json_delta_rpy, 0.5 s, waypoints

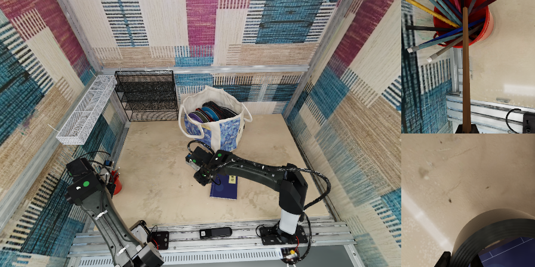R 239 55 110, 22 27 -94, 77 -64 -1, 18. L 131 449 217, 25 38 -89, -1 -92 -40, 5. Camera -133 66 869, 65 -2 -76, -4 -100 0

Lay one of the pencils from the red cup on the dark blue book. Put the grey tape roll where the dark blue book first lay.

{"right": {"position": {"x": 11.9, "y": -77.3, "z": -3.7}, "rotation": {"roll": 0.5, "pitch": -0.8, "yaw": -9.6}, "grip": 0.00}, "left": {"position": {"x": -0.4, "y": -15.7, "z": 7.4}, "rotation": {"roll": 4.3, "pitch": -11.9, "yaw": 2.5}, "grip": 0.00}}
